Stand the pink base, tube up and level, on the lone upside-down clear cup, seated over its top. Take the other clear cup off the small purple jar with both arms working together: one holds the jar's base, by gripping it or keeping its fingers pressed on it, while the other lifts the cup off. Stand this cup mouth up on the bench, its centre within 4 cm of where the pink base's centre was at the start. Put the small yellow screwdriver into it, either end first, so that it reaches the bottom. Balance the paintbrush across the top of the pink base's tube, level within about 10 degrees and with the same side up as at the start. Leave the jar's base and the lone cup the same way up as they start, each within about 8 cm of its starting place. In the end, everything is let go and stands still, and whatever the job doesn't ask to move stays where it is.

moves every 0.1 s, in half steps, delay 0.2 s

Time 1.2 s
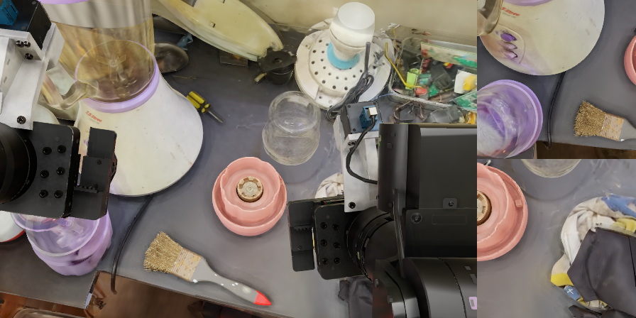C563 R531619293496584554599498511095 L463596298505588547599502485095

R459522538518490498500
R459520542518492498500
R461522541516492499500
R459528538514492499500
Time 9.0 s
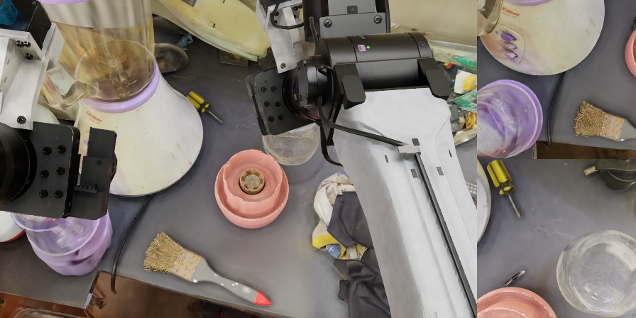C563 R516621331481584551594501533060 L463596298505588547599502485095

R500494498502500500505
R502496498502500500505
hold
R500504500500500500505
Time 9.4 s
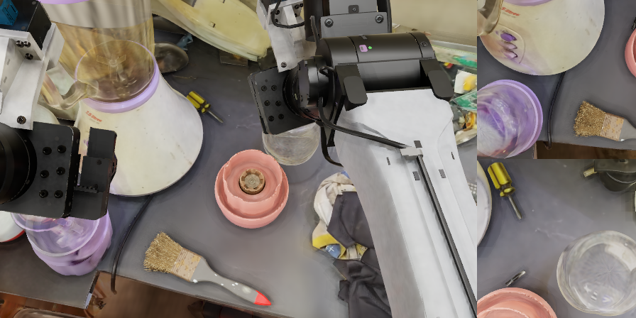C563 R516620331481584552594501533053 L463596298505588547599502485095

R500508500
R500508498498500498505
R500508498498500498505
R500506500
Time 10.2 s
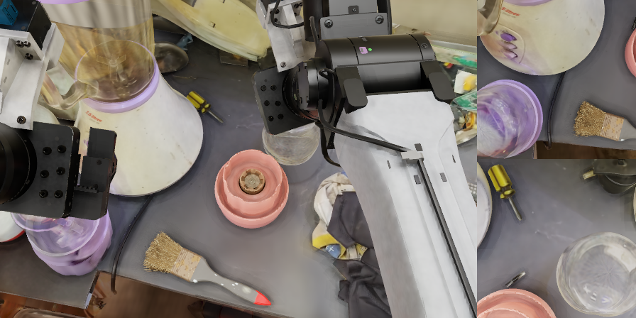C563 R516619331481583552594500533041 L463596298505588547599502485095

R502504500
R502504500498500500505
hold
R502504500498500500505
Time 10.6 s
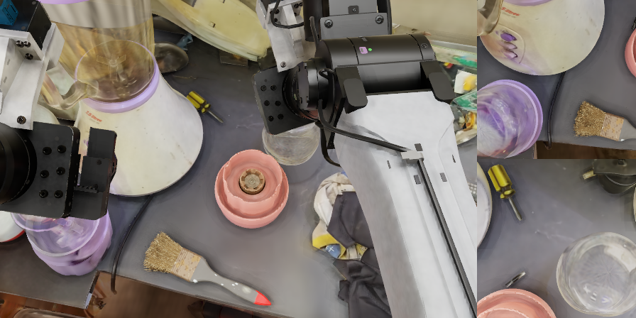C563 R516619331481583552594500533035 L463596298505588547599502485095

R500504500498500500505
hold
R500502500500500500505
hold
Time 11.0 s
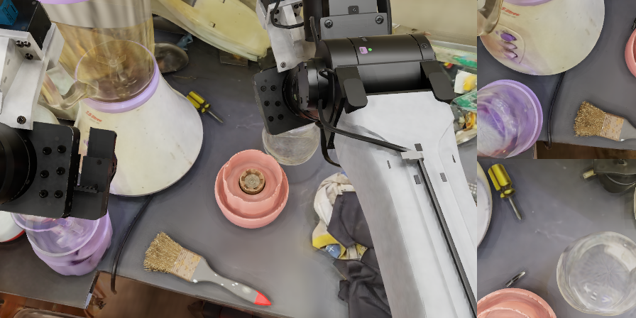C563 R516619331481583552594500533029 L463596298505588547599502485095

R500502500500500500505
R500502500500500500505
hold
R500502502500500500505
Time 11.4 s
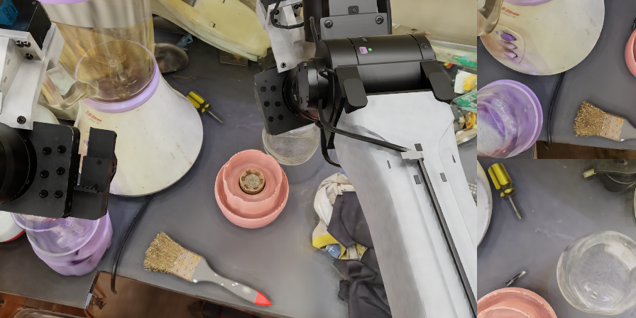C563 R516619331481583552594500533023 L463596298505588547599502485095

hold
R500502500500500500505
R498502500500500500505
hold
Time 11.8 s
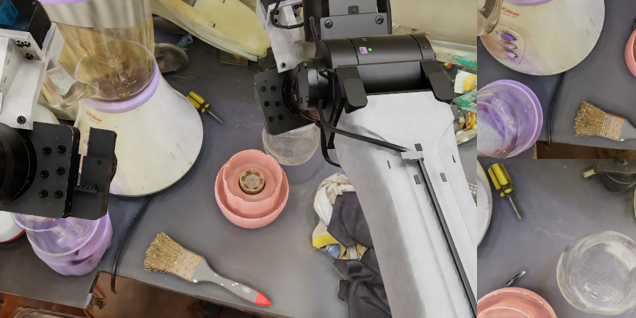C563 R516619331481583552594500533017 L463596298505588547599502485095

R500502502500500500505
hold
R500502502500500500505
R500502500500500500505
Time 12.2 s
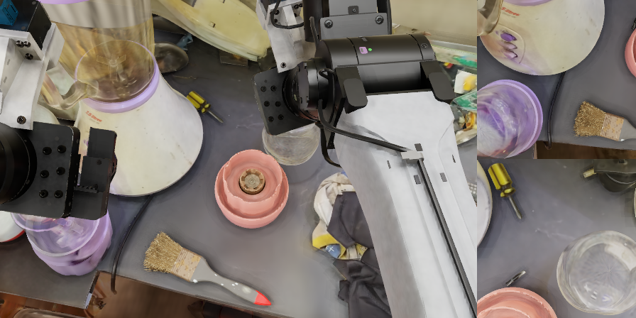C563 R516619331481583552594500533011 L463596298505588547599502485095

hold
R500502502500500500505
hold
R500500502500500500505
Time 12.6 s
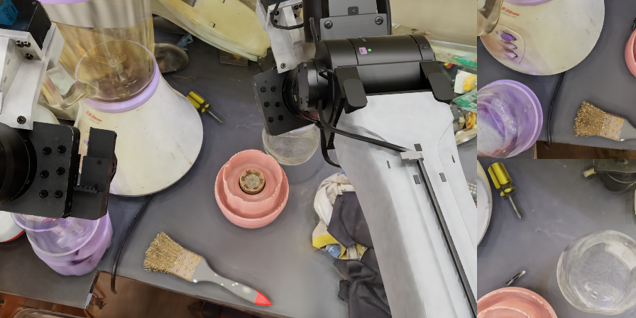C563 R516620331481583552594500533005 L463596298505588547599502485095

R500500502500500500505
hold
R500500500500500500505
R500498500
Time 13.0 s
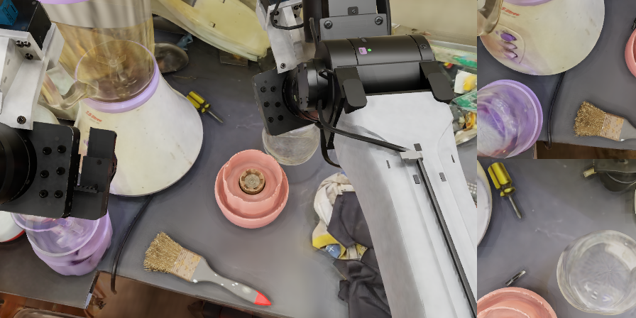C563 R516620331482584552594500533000 L463596298505588547599502485095

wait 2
R496514476504496496540
R492532453505492494540
R493530446505492494540
R489506447515490491540
R491486461523490492540
R492492458523492492529
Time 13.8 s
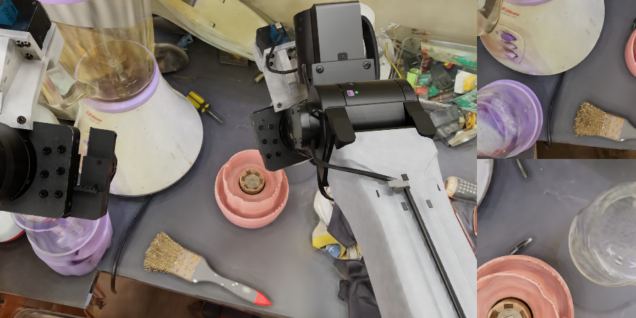C563 R516630323482586547594500535056 L463596298505588547599502485095

R495494466519492492513
R496494476517494492505
R497488486515494493500
R497488486514496495500
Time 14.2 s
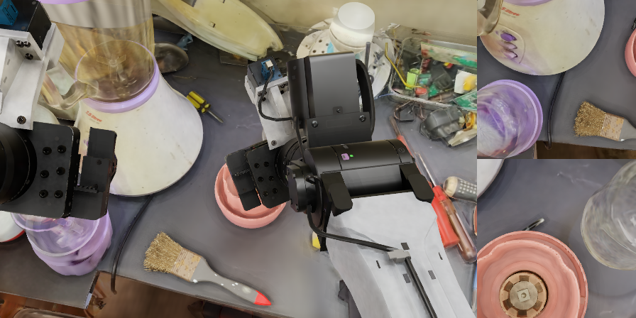C563 R515633316482584551592496538093 L463596298505588547599502485095

R497486488514496495500
R497488484512496495500
R497488484510496495500
R497488484510496495500
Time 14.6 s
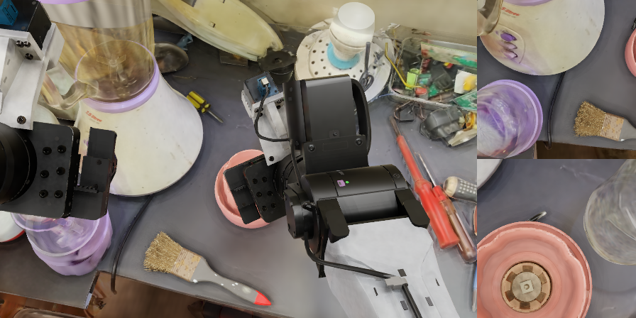C563 R514634313483583553592494539093 L463596298505588547599502485095

R499488484510496495500
R499488486510496495500
R497484490510496497500
R498482496508498497500
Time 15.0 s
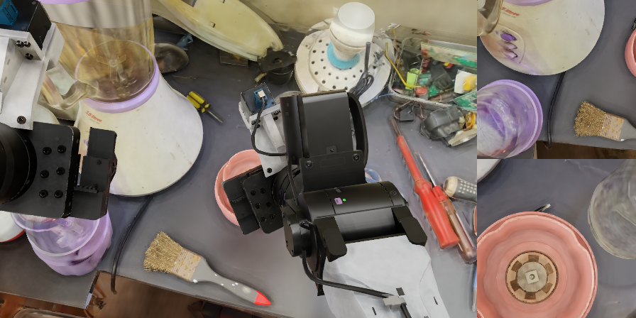C563 R514636311483583554591492540093 L463596298505588547599502485095

R498482496508498497500
R498482496508498497500
R498482496508498497500
R500484498506498497500
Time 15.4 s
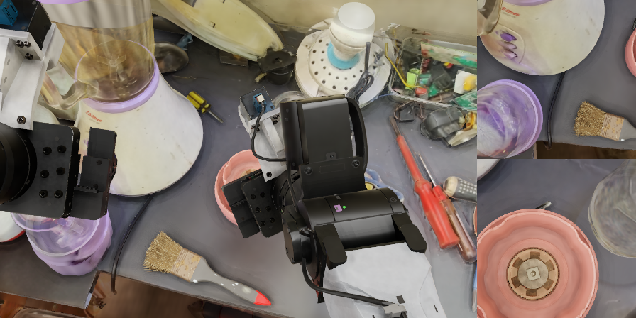C563 R514636311483582555591491541093 L463596298505588547599502485095

R500490500
hold
hold
hold
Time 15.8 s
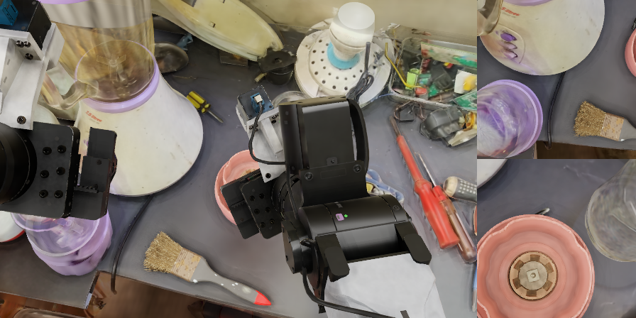C563 R514634310484581557590489541093 L463596298505588547599502485095

hold
R494526503488500503500
R487550507478500504500
R481576512466500505500
R479584514460500505500
R481558508468502507500
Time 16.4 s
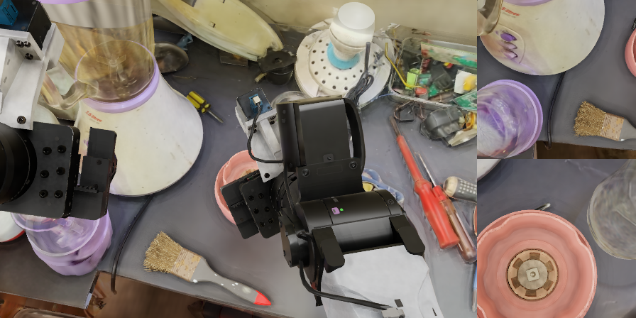C563 R514637311484583553590490542093 L463596298505588547599502485095

R479540512481502508500
R477528516489502507500
R478528522491502509500
R480528524493502507500
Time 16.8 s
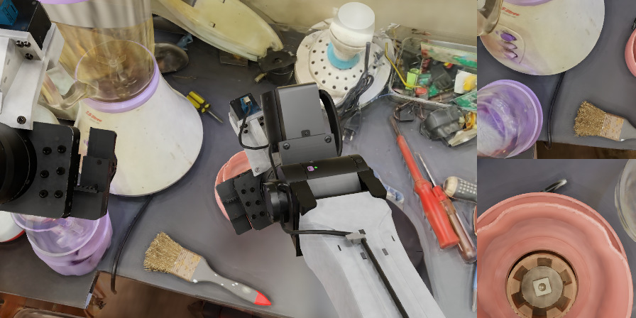C563 R512647313485590542590495543093 L463596298505588547599502485095

R484524523495502506500
R484516521497502506500
R484514523499502506500
R484514521499502506500
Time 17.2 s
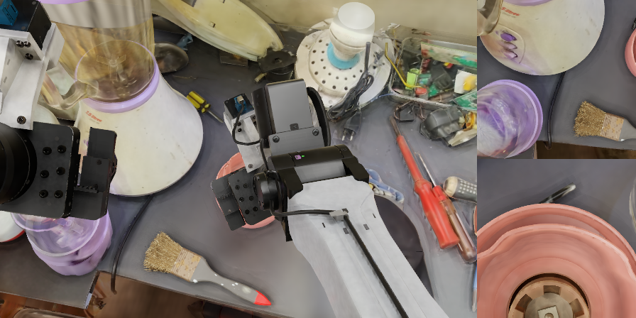C563 R510651315485591539590497543093 L463596298505588547599502485095

R486512519499502506500
R487512517499502506500
R489512515499502506500
R489510515499502506500
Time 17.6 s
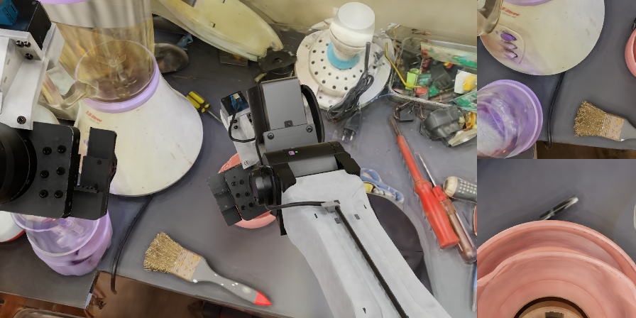C563 R509653317484591539590497543093 L463596298505588547599502485095

R489510513497502506500
R491510511497502506500
R491508509497502506500
R491506507497502506492
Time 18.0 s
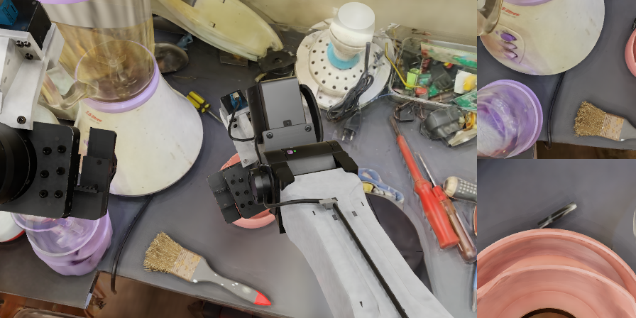C563 R509653318484590540590497543093 L463596298505588547599502485095

R491506507497502506492
R491506507497502506483
R494506504496502504483
R496506502496502502483
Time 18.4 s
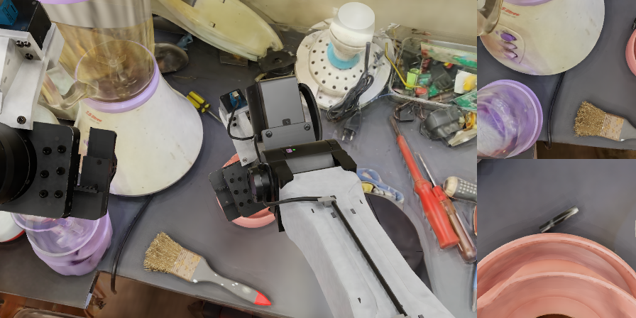C563 R508654319483590540590498543084 L463596298505588547599502485095

R498506498496500502492
R498506498496500502492
R499506494498498500492
R499506494
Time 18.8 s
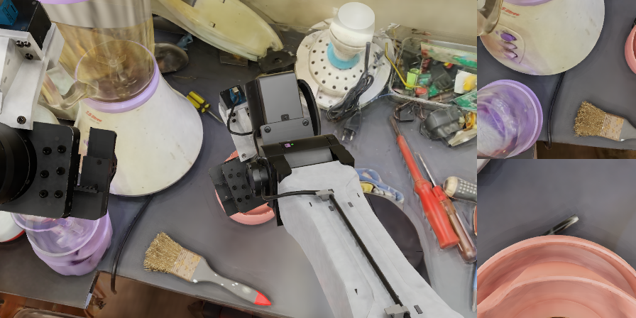C563 R508654320483590540591499542083 L463596298505588547599502485095

R499506494
R499506494
R499506494
R500504496
R500506496
R500506496
R500504496
R500504496
R500504496
R500504496
R500504496
R500486496
R500466496
R502438496498502502490
R502410498
R508386505504504504490
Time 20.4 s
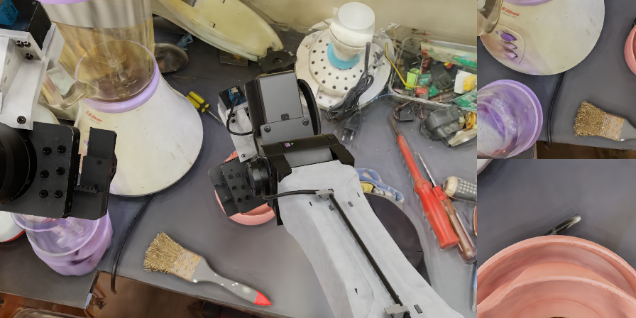C563 R507653319482591538590500543083 L463596298505588547599502485095

R511368515510504505490
R522352528512504503490
R537342535512504499490
R551362552512504495490
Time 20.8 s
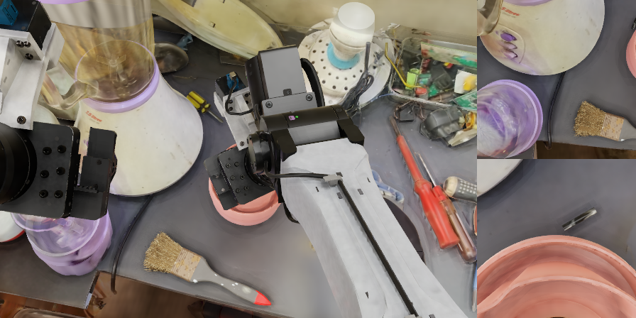C563 R506644318478592533590506544083 L463596298505588547599502485095

R557404557507504493490
R559448553497502490490
R561474553495502490490
R559472561499502490490
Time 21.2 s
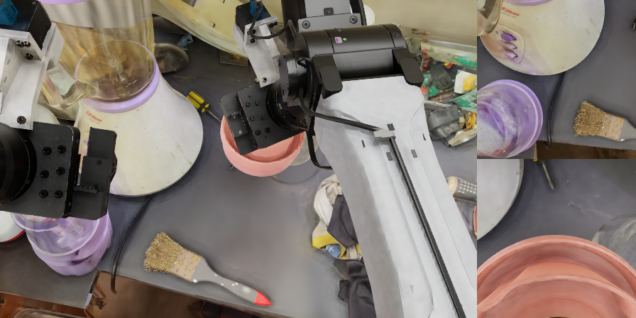C563 R511626327477589539590505542083 L463596298505588547599502485095

R551466554505500492490
R544472550509498491490
R540482543509496491490
R529480530509496493490
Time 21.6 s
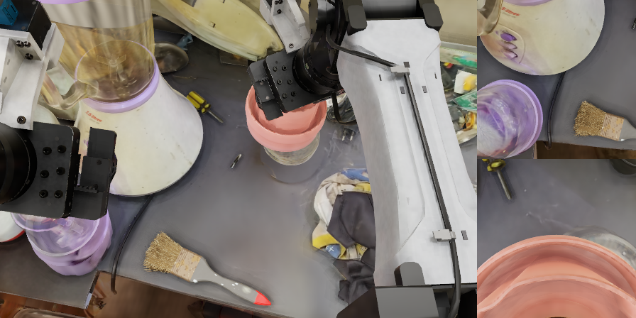C563 R520627338479592534591505541083 L463596298505588547599502485095

R522490520511498493490
R515494511511498493490
R511488509513500493490
R511490507511500493490
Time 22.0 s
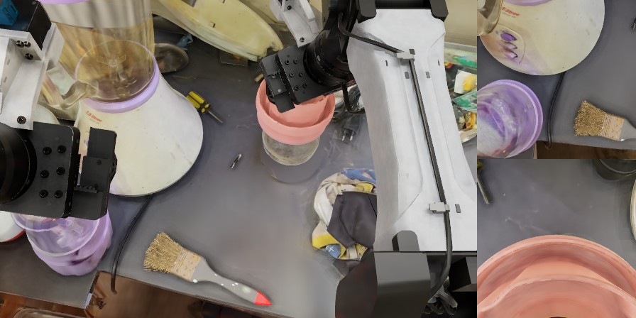C563 R523631342479592533590505542083 L463596298505588547599502485095

R510498503507502493490
R510498501505502494490
R510504501505502494490
R512510503503502494490
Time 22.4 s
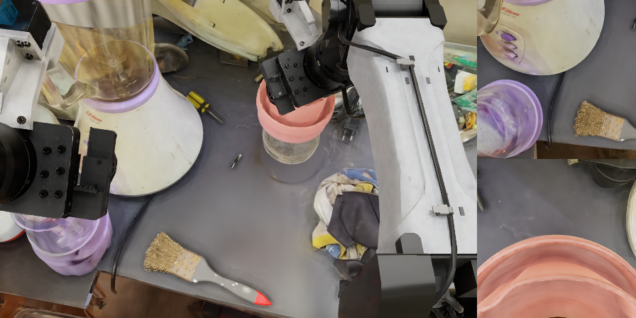C563 R523631343479591537590503543083 L463596298505588547599502485095

R512510503503502494490
R512512503501502494490
R510516503499502494490
R510520499497504494490
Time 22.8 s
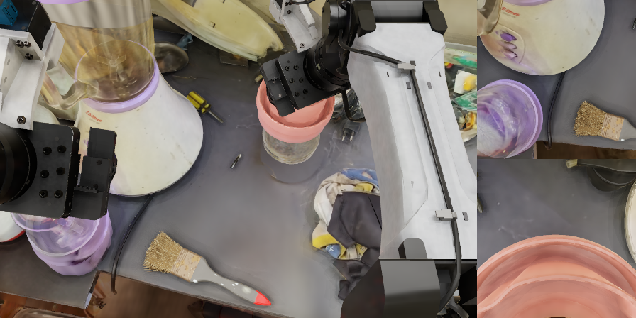C563 R523632343479590539590502544082 L463596298505588547599502485095

R510510503501504494490
R511494507508504495490
R513488511510504495490
R513486507508504495490
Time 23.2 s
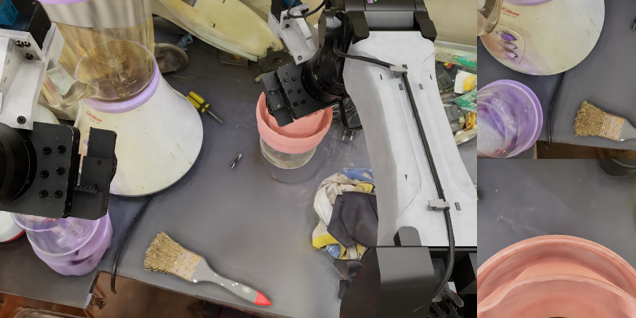C563 R523637342479591535590504544082 L463596298505588547599502485095

R510486501503504494490
R510486499503504494490
R510486499503504494490
R512486499503504494490
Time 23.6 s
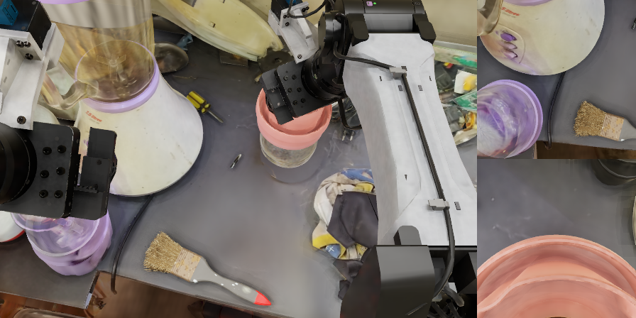C563 R523637343479591537590503544082 L463596298505588547599502485095

R512486499503504494490
R512486499503504494490
R512486499503504494490
R512486499503504494490
R510486499
R506486499
R502486500
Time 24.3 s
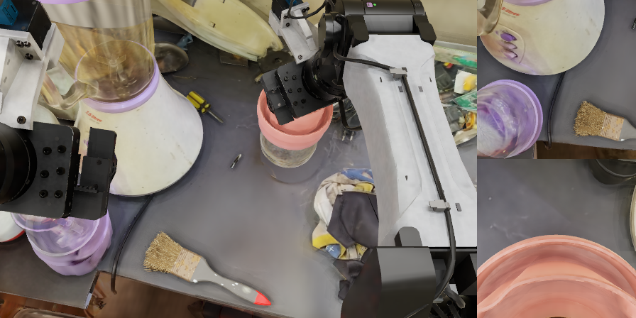C563 R524637343481591537590502543082 L463596298505588547599502485095

R500486500
R500486502
R498486502
R496486504
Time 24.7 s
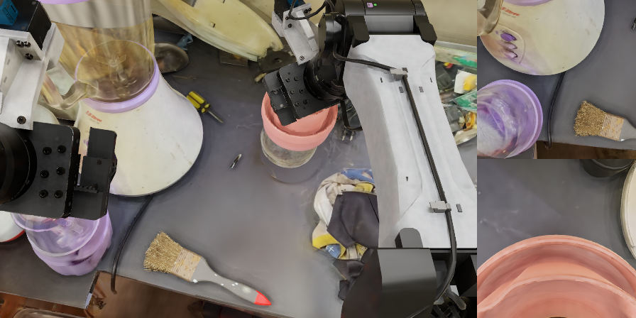C563 R525637343483591537591500542082 L463596298505588547599502485095

R496488504
R497490506
R499492506
R499494506
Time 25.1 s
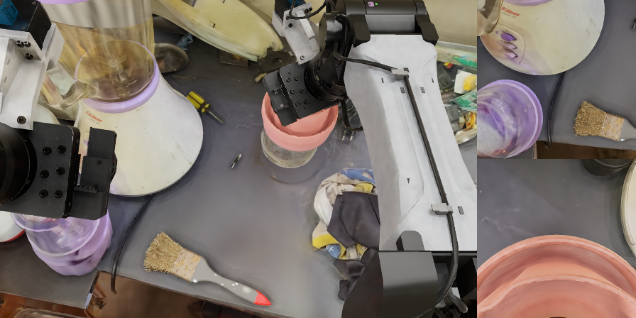C563 R525637342483591537591500542082 L463596298505588547599502485095

R499496506
R497496506
R497496506
R497496506
R499496506
R498496504
R498496504
R498498502
hold
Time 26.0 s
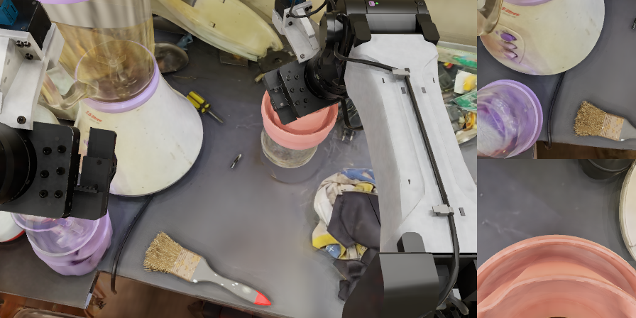C563 R525636343483591538591500542082 L463596298505588547599502485095

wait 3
R500504500
R500508500
R500510500
R500512498
R515514491
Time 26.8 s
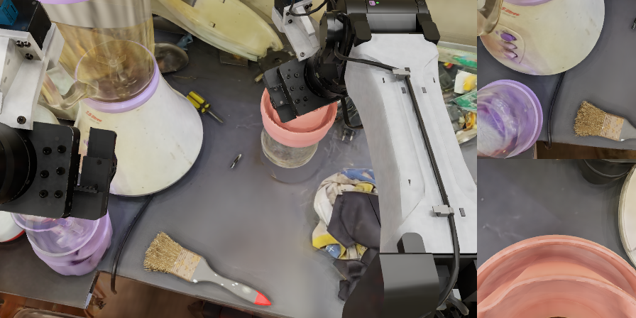C563 R525636343482590539591499542082 L463596298505588547599502485095

R527514482
R532514477
R534510477
R531508481
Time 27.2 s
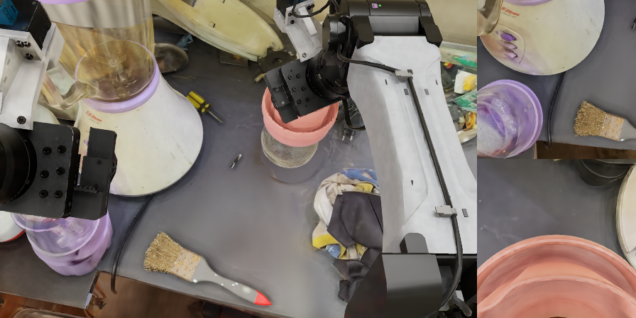C563 R526636343482590539591500542082 L463596298505588547599502485095

R523510482
R517514483496496498490
R515514483496496498490
R505516486496496498490
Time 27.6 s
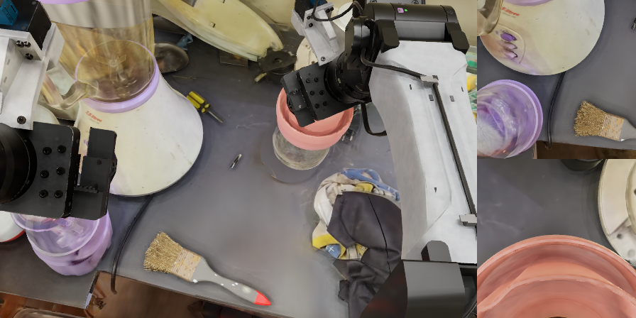C563 R531635342482590540591500541082 L463596298505588547599502485095

R497514488496496498490
R495514490496496498490
R495514490
R499514490
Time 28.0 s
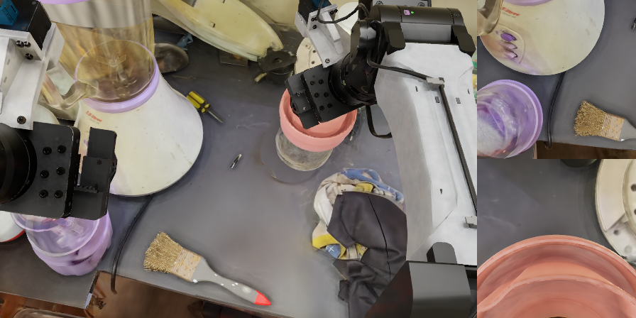C563 R532636341482590540591500542082 L463596298505588547599502485095

R499514490
R501514490
R501514490
R501512490
R501508492
R502502496
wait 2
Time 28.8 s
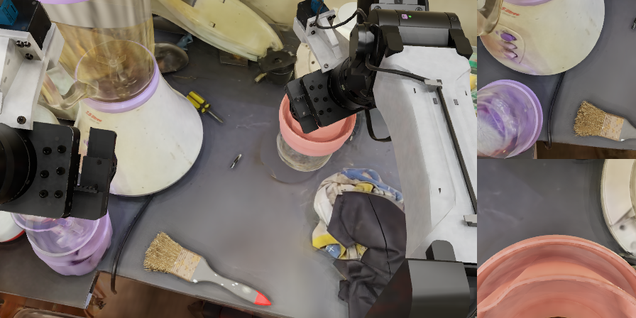C563 R531637340482590539590500543082 L463596298505588547599502485095

R500502498
R500504498
R502506498 L484524497508504501500
R502506500 L467546493518508500500
R502504502 L455562490528514500500
